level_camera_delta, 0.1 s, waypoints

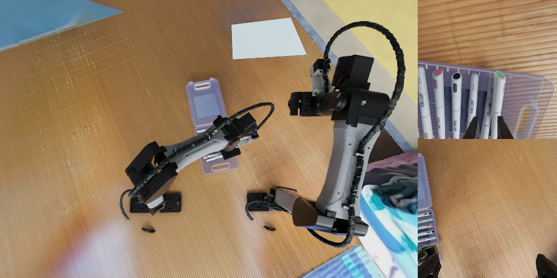R 292 578 296, 0 88 47, 100 -1 1, 93. L 73 812 218, 10 99 7, 33 3 -94, 19. Camera 878, 0 95 30, 100 0 0

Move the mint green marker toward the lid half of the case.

L502502491500499499499
